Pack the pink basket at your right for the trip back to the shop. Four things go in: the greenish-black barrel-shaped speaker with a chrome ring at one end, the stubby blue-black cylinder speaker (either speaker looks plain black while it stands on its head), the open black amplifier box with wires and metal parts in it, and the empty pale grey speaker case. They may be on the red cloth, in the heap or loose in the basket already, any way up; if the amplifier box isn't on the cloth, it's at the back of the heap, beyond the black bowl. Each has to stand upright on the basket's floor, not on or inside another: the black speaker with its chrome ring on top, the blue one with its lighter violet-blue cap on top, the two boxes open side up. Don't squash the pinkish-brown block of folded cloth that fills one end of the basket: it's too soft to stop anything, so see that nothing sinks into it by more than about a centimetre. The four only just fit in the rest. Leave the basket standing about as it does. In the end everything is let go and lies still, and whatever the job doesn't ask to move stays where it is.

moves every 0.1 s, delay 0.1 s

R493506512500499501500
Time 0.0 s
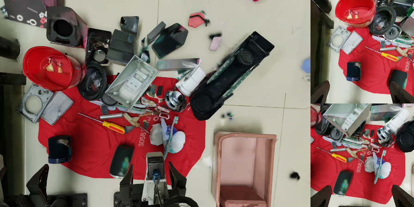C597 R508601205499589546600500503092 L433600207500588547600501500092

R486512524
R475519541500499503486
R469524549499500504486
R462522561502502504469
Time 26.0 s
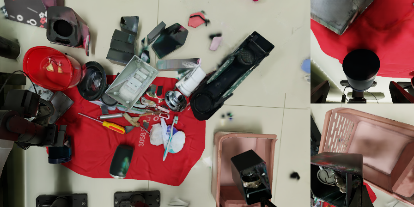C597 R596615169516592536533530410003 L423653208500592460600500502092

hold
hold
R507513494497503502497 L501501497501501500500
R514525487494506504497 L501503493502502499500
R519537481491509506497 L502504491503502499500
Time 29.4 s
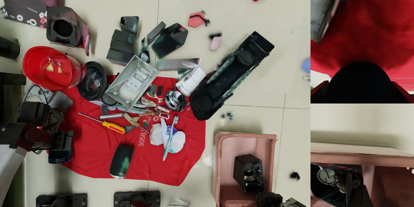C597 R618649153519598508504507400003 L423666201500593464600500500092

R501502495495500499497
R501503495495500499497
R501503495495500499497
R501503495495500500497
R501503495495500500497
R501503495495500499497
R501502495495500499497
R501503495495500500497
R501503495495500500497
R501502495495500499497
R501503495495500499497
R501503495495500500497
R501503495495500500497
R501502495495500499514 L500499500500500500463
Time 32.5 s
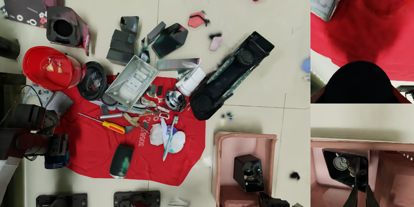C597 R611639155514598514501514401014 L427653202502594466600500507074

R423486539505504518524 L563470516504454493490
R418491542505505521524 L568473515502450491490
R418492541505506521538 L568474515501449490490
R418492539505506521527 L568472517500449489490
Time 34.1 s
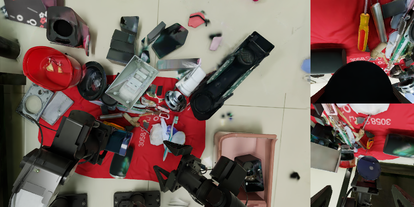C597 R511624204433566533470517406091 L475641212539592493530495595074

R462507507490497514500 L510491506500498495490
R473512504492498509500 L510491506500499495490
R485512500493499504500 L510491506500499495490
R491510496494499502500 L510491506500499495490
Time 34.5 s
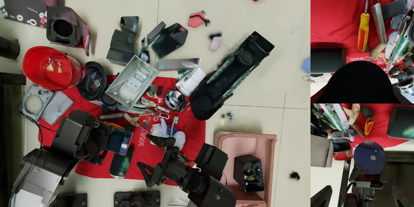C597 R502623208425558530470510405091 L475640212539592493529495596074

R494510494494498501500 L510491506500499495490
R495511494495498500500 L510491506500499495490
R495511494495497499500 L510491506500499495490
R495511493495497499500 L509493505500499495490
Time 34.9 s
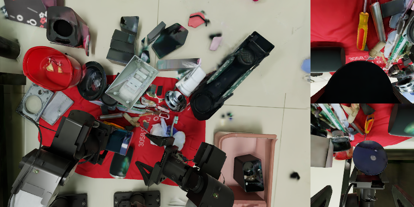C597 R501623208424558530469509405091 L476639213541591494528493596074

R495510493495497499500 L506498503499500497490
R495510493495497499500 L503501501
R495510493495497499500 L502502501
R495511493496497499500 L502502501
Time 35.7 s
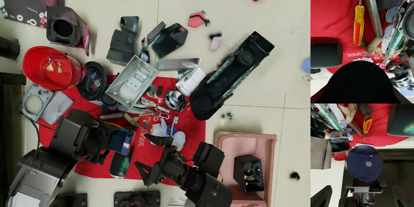C597 R501624207424557529469507405091 L477638213543590495528492596074

R498508496497497498500 L501503501
R498508496497497498500 L501503500
R499508496497497498500
R499508496497498498500
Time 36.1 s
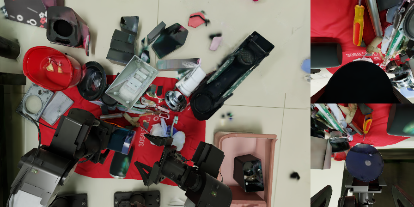C597 R500624207424558529469507405091 L478638214544590494528493596074

R499507496497498498500
R499507496497498498500
R499507496497498499500
R499507496497498499500
R500507496498498499500
R500507496498498498500
R500507496497498499500
R496511496497498498500
R493515496498498498500
R491517495497498498500
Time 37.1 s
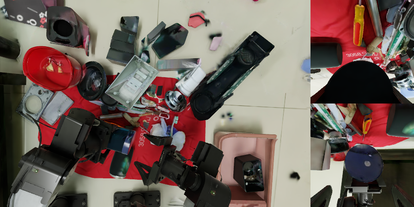C597 R499627208423558528470507405091 L478638214544590494528493596074

R491515494497498498500
R491511496498498498500
R490510496499498498500
R490508497
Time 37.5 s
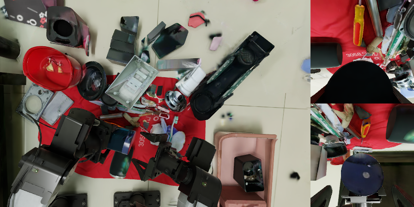C597 R497631208423558526472506404091 L478638214544590494528493596074

R489506497
R488505498
R487506498
R484508499
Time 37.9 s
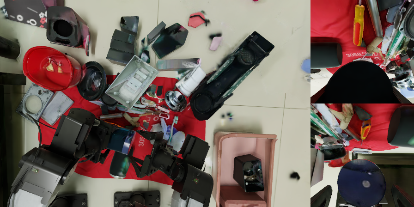C597 R494633209424559526473507404091 L478638214544590494528493596074

R482510501
R482509500
R484507499497502501500
R490503497497502501500
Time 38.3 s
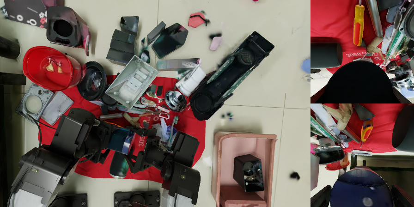C597 R489638210424559526473508404091 L478638214544590494528493596074

R494500496
R498498497
R499499499499501500500
R499499499
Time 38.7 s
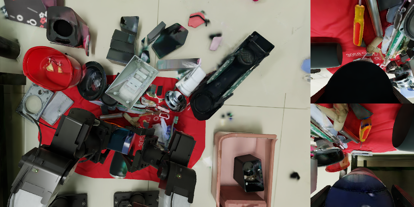C597 R488638210424559526471505404091 L478638214544590494528493596074

R499499499
R499498498500500500463
R499498498501500500463
R499498498501499500479
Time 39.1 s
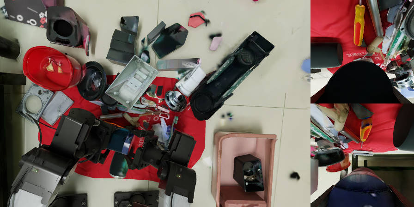C597 R488638211424559526471505404077 L478638213544590493528493596074

R499499498500499500479
R499499498501499500479
R499499498
R499499498
R499499498
R499499498
R499499498
R499499498
R499499498
R499499499
R499499499
R499499499
R499499499
R499499499
R499499499
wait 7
R499499499 L499499500500499500519
R499498499 L499499501500499500519
L499500500500500500514
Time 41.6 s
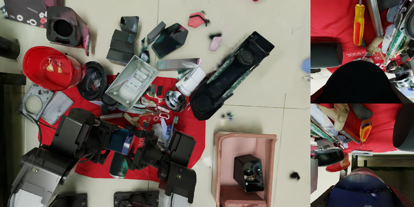C597 R488638210423559525473506404077 L478638214545589494527493596091

R501499503 L498501499
R501499503498503500490 L491491501
R501499503498503500490 L483481503
R515493504501502495490 L473465503505504503500
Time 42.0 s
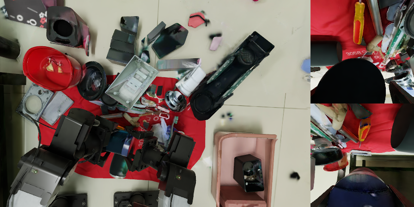C597 R488638209423559525474507404077 L477634213545589492527494596092

R530488505505501490490 L464457504510508504500
R549485504509498482490 L457461501520518508500
R565485506514495476490 L451467497528527513500
R578485501516490471490 L447473491531534518500
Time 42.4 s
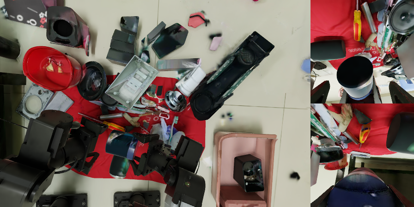C597 R498633208430566528478517404077 L469623214542591499538483591092

R587487497516486467490 L444477489532538522500
R593488493514483464490 L442481490530540525500
R595489489513480462490 L441485488528540529500
R596489485510480462490 L441488489526539531500
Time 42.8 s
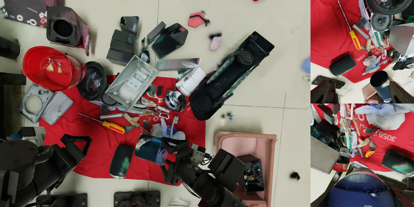C597 R524626206450580533501539408077 L457612211531593518570465562092

R597490481507481462490 L442488489524538533500
R597490476503483463490 L445488490520534533500
R595490471501486464490 L449490491518531533500
R592490467497489466490 L455494491514526531500
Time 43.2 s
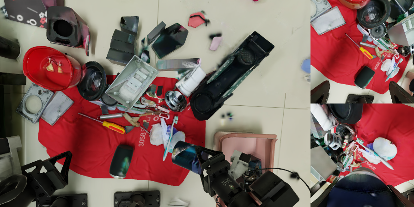C597 R552620200476590536534543416077 L444605209517592535593473526092

R589490464495491468490 L459495492511522529500
R583496467494494471490 L467493495510517525500
R577501470493497474490 L472491497509513521500
R568511479493499479490 L478496497505508516500
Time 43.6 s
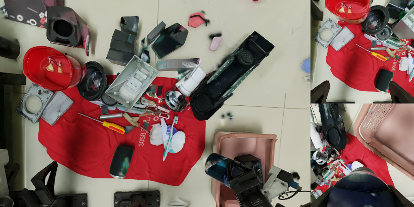C597 R576617190501594535554529421077 L438601207507589545599490504092

R560518484493501483490 L482500497503504512500
R547520491493503489490 L485502498501502509500
R536520495494505494490 L486503498501500508500
R525517495495507498490 L486503497500500507500
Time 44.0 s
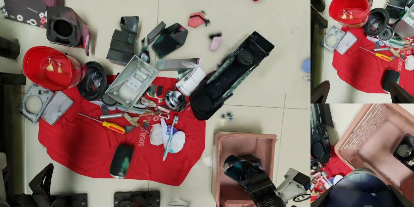C597 R588620189513594533561519423077 L437600208505588546600494500092

R521512496497507498490 L486503497500499507500
R517508495498508498490 L486503496500499507500
R516507496498508499490 L486503496500499507500
R515507495498508499490 L486503497500499507500
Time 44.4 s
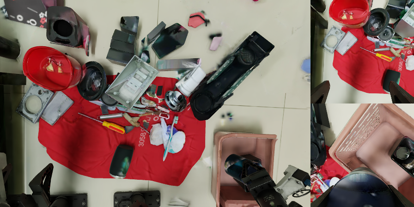C597 R590622189513594532562518423077 L437600208505588547600495499092

R515505495498508499490 L486503496500499507500
R515505495498508499490 L487503496500499506500
R515505495498508499490 L487503496500499506500
R515505495498508499490 L487503496500499506500
R515505495498508499490 L487503496500499506500
R515505495498508499490 L487504496500499506500
R515505495498508499490 L488504497499499506500
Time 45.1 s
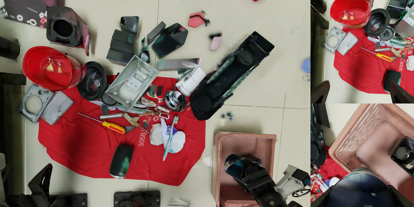C597 R590622189513594532562517423077 L435599207503588547600496500092

R514504496498507499490 L492504498499499505500
R512501497499506498490 L494505498498499504500
R508497498500504498490 L495505498498499503500
R505495499501503498490 L495505498498500503500
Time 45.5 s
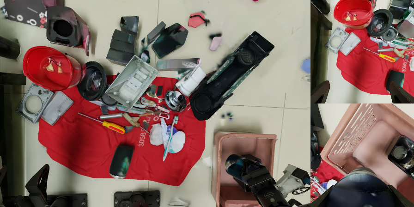C597 R592625188514595529559516420077 L434599207502588548600498500092

R505496500501503498490 L496505498498500502500
R504496500501503498490 L496505498498500502500
R504496500 L496505498498500502500
R503496499 L496505498498500502500
